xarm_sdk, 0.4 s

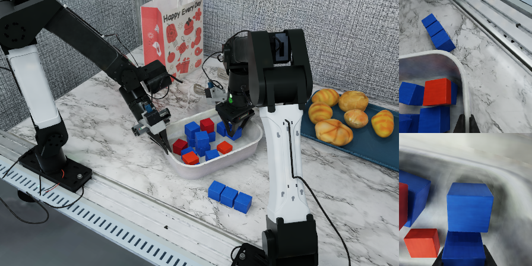R 338 -39 43, -1 3 -100, 94 -34 -2, 30. L 158 64 64, -25 -74 -63, -83 50 -26, 6. Camera -366 -326 658, 67 38 -64, 49 -87 0
right.set_servo_cartesian([337.8, -39.3, 43.1, -179.0, -1.2, 70.1])
right.set_gripper_position(268)
left.set_servo_cartesian([158.1, 63.6, 64.2, -157.5, -47.3, -138.1])
left.set_gripper_position(51)

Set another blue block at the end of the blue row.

right.set_servo_cartesian([298.7, -71.4, 112.7, -181.0, -3.7, 74.1])
right.set_gripper_position(131)
left.set_gripper_position(7)
